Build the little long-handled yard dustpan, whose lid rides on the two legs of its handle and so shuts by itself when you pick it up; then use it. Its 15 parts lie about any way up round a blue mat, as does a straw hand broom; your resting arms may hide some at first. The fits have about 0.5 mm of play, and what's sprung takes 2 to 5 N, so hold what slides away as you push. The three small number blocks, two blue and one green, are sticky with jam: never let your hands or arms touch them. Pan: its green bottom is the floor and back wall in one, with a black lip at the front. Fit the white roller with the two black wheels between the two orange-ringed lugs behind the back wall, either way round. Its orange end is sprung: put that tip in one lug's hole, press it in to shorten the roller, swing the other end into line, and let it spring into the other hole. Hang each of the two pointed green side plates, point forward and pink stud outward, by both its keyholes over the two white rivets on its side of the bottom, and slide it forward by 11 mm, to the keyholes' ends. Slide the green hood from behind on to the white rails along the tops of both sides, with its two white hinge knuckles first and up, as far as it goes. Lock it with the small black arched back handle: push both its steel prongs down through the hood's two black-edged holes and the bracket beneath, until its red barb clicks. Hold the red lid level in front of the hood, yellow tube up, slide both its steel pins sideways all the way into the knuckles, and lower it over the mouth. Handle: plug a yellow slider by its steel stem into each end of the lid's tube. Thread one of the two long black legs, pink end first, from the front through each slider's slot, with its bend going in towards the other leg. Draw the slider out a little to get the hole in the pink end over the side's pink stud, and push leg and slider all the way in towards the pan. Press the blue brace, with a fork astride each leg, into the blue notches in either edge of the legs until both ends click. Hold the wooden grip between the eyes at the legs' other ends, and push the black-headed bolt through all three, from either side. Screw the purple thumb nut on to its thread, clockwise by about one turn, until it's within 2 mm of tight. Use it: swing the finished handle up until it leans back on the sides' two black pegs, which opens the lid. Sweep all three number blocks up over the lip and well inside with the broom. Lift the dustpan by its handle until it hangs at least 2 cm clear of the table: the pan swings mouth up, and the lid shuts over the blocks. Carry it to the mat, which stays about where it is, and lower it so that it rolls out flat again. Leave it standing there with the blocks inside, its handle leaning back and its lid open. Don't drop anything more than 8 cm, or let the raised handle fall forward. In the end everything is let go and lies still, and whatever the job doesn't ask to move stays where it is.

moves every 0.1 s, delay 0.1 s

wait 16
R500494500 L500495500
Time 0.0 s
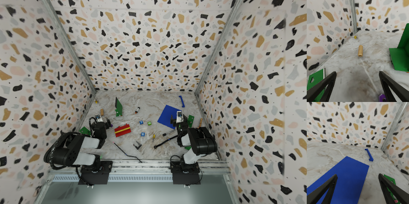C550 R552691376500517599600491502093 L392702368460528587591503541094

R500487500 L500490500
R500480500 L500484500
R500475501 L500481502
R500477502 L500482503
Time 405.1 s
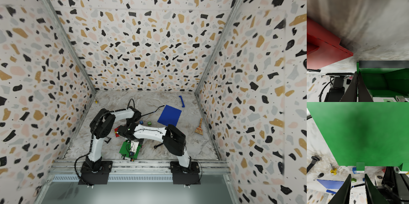C550 R486704324511597522405504531030 L453718327488588454597501477004

R492497482496497503500 L503501507503497498497
R492497482495497503500 L504501506503497498497
R492497482495497503500 L504501506503497498497
R492498482495497503500 L504501506503497498497
R492497482495497503500 L504501506503497498497
R492497482495497503500 L504501506503497498497
R492497482495496503500 L504501506503497498497
R492497482495496503500 L504501506503497498497
R492497482495496503500 L504501506503497498497
R492497481495496503500 L504501506503497498497
R492497481495496503500 L504501506503497498497
R493497483496497503500 L503501505503498498497
R493497484496497503500 L503501505502498498497
R493497485496497503500 L503501505502499498497
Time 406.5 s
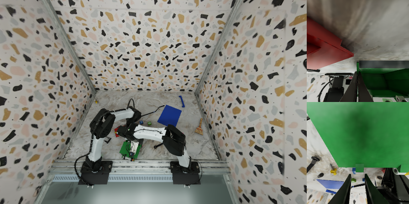C550 R486704323511597522405504530030 L453718327488588454598501478004

R493497485496497503500 L503501505503499498497
R493497485496497503500 L503501505503500498497
R493497485496497503500 L502501504503500499497
R493497485496497503500 L503501504503500498497
R494497487496498503500 L503501504
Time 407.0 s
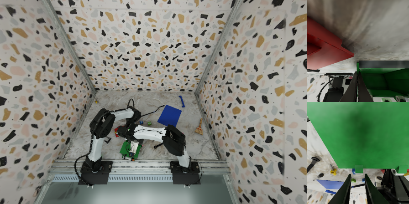C550 R485704322510597522404504529030 L453718327489588454598501479004

R496496491497499503500 L503501504503500498497
R498496496 L502501505503500498497
R499496498 L502501504
R499496499 L502501504
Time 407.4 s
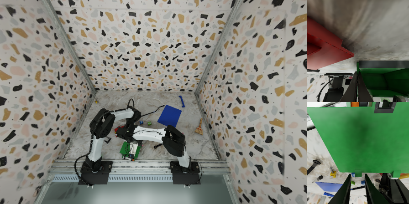C550 R484704320509598519404504528030 L453718327489588454598501479004

R499496499 L503501504
R499496499 L503501504
R499495499 L502501505
R499495499 L502501504
R499496499 L502501504
R500496499 L502501504
R500495500 L503501504
R500496500 L502501504
R499491499 L501500502501500499497
R498486498501500502500 L500500500500500500497
R498479497
R498473496
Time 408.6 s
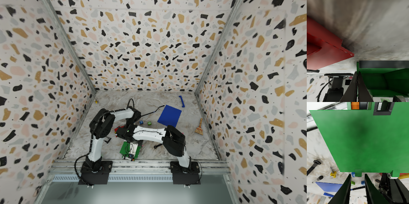C550 R484704319509598519404504527030 L453718327489588454598501479004

R499470495
R501472495
R502475496
R503481497
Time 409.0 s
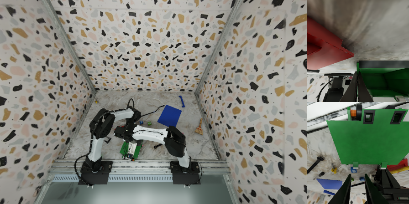C550 R482698318508598519403503526030 L453718327489588454598501479004

R503483498
R503483498
R502482497
R501481497501502502500
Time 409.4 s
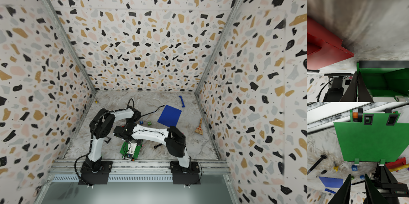C550 R483695318509598519404504526030 L453718327489588454598501479004

R501481497501502503500
R501483498501502503500
R502486499
R501488499 L500500500500500500529
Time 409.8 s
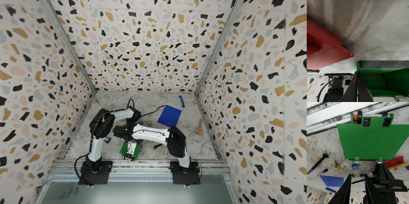C550 R483693317508598519404503526030 L453718327489588454598501479004

R501489499 L500500500500500500529
R500490499 L499500500500500500520
R500490500
R500490500
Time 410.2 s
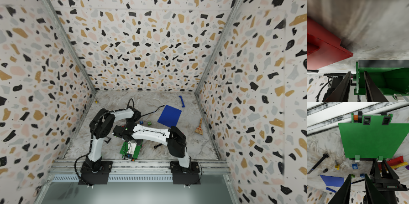C550 R483693317509598519404503527030 L453718327490588454598500479031

R500490500
R500490499
R500490500
R500491500
R500492500
R500493500
R500493500
R500493500
R500493500
R500493500
R500493500
